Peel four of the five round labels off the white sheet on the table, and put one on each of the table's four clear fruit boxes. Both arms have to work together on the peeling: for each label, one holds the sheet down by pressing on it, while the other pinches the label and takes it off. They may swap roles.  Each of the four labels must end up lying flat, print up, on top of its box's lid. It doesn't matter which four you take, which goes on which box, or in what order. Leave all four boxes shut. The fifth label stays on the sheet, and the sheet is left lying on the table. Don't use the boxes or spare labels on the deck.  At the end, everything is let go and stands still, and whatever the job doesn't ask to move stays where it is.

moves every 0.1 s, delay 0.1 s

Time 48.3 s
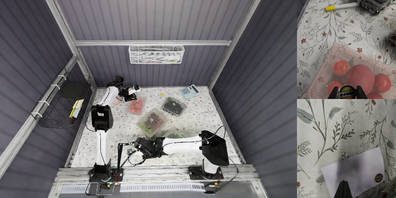C549 R486704316459587526489467594000 L472687411566572523527506404023

R492485501501501505500 L501530492491497501490
R493490501501501504500 L501531493492498501490
R494493501 L501528495494498501490
R495495501 L501521497496498501490
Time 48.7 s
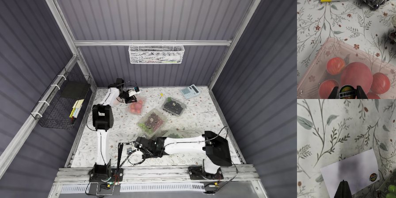C549 R485702316457586527491466594000 L472691409566572521528503404023

R496496502 L501519497495498501490
R497497501 L501515496495499501490
L501513497496499501490
L501513496496499501490
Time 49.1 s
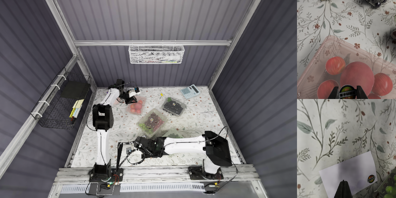C549 R483700316455585527492466594000 L472693409566572521528503404023

L501513496496499501490
L501513496496499501490
L501511497496499501490
L501508498497500501490
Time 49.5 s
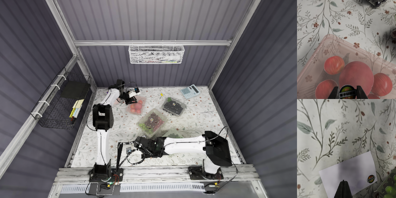C549 R483700316455585527492466594000 L472694409566573520529501404023

L500508498
L499506499
L499502499
hold
